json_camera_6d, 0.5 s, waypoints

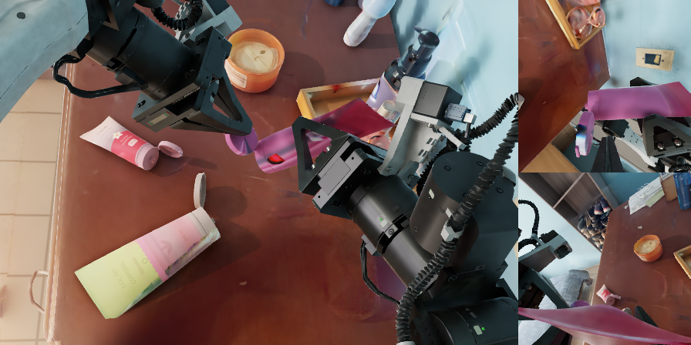R 62 -38 558, -47 -66 59, 66 18 73, 54. L -19 -49 553, 70 47 54, 69 -25 -68, 0. Camera 699, 15 -48 -86
{"right": {"position": [0.062, -0.038, 0.558], "rotation": [0.585, -0.731, -0.351, 0.663, 0.182, 0.726], "gripper": 0.054}, "left": {"position": [-0.019, -0.049, 0.553], "rotation": [0.186, -0.848, 0.496, 0.687, -0.249, -0.683], "gripper": 0.000}}

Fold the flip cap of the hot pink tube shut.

{"right": {"position": [0.062, -0.037, 0.560], "rotation": [0.582, -0.734, -0.350, 0.666, 0.184, 0.723], "gripper": 0.043}, "left": {"position": [-0.038, -0.040, 0.578], "rotation": [0.190, -0.854, 0.484, 0.685, -0.238, -0.689], "gripper": 0.000}}
